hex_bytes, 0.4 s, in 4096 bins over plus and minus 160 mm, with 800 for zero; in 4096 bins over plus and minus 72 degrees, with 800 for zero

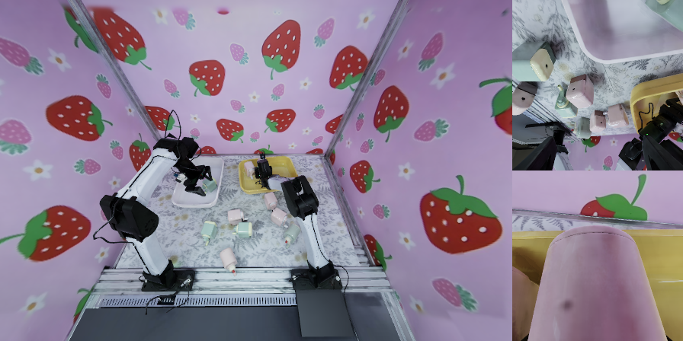R 40 762 642, -7 54 84, 100 -1 9, 56. L -229 584 388, 37 93 -7, 20 -1 98, 80. Camera 801, 0 77 64, 100 0 0

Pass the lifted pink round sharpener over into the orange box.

86080173F7EF7EC7FD3E3319767AF98889B4B731A0
